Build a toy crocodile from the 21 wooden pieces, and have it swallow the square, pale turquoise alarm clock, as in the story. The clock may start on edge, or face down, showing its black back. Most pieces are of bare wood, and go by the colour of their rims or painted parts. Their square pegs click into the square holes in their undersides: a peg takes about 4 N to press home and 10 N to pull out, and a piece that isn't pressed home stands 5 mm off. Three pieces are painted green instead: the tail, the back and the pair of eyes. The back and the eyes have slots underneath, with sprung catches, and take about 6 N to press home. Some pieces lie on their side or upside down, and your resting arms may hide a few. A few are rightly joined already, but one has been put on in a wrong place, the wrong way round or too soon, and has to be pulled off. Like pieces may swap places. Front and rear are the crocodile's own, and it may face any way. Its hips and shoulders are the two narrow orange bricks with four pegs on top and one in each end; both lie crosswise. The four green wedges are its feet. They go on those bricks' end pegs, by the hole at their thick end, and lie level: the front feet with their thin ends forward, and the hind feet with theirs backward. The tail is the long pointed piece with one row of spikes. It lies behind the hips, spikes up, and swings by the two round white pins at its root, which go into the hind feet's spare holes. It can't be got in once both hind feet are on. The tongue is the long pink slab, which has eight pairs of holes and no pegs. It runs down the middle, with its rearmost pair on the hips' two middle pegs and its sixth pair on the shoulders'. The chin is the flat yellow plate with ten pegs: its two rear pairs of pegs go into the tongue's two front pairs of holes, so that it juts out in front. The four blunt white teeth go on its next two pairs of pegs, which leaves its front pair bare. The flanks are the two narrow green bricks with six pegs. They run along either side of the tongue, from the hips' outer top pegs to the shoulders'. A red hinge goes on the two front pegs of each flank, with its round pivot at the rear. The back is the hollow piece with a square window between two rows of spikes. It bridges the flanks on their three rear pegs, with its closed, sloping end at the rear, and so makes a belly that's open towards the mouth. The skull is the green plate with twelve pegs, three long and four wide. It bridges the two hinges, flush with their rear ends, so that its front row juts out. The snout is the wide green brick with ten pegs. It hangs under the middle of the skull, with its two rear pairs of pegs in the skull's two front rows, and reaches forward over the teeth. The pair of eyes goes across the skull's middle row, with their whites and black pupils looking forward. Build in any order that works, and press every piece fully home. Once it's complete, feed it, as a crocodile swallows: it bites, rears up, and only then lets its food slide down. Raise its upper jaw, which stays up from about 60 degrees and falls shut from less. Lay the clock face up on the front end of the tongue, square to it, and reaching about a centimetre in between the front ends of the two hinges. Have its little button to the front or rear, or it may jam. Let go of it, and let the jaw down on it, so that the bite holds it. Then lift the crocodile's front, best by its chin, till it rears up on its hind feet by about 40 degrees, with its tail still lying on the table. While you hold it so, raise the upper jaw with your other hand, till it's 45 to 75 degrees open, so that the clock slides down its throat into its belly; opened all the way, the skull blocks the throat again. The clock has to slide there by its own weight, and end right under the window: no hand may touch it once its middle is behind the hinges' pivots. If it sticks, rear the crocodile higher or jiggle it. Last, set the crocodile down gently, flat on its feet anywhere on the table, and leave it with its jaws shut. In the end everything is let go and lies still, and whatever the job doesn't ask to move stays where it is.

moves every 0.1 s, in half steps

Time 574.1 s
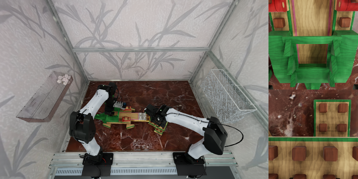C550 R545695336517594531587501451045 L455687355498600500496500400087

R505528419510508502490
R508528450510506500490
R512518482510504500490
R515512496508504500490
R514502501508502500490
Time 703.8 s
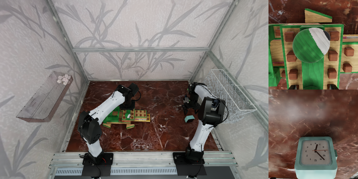C550 R610701357505594465599499512086 L486679354502599514600499495037

R499504477487498501500 L500504498
R499504477487498501500 L500506498
R499504479489498502500 L500510500
R498502483491498502500 L500510500
R498500489 L500508502
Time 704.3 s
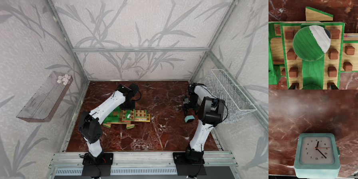C550 R610702355505592461599500513086 L486680353501599512600500496037

R499500494 L500504502
hold
hold
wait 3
R505504503
R507508506504500499500
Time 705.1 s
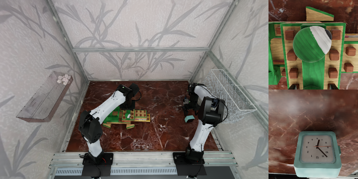C550 R610702354505592460599500513086 L486680353500599512600500496037

R509510504
R509514504502502499500
R506510508
R505506512
R503506511
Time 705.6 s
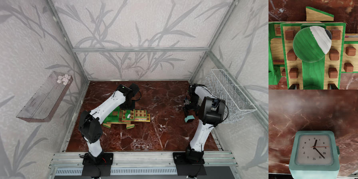C550 R611703353505591459599500512086 L486680353500599512600500496037

R502506511
R502506511
R502506511
R502504509
R501502506
R501502504
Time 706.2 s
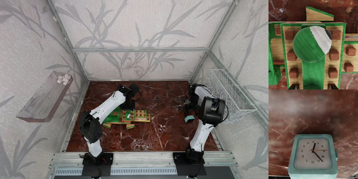C550 R612704354505592461599500512086 L486680353500599512600500496037

hold
hold
hold
hold
R502512507504498499500
R505524512508498500500
